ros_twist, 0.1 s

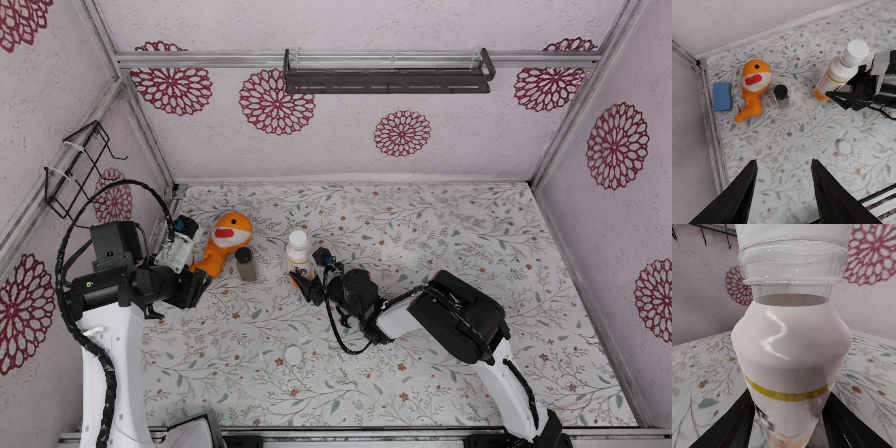R 383 137 90, 64 76 -9, 77 -64 -1, 60. L 263 332 247, 61 -21 -77, -37 -93 -5, 53. Camera -130 59 878, 64 0 -77, -1 -100 0

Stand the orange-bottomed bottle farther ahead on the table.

right_twist: {linear: {x: 0.022, y: -0.010, z: -0.019}, angular: {x: -0.02, y: 0.01, z: -0.05}}
right_gripper: {position: 0.050}
left_twist: {linear: {x: 0.000, y: 0.017, z: 0.003}, angular: {x: -0.06, y: -0.04, z: 0.04}}
left_gripper: {position: 0.053}
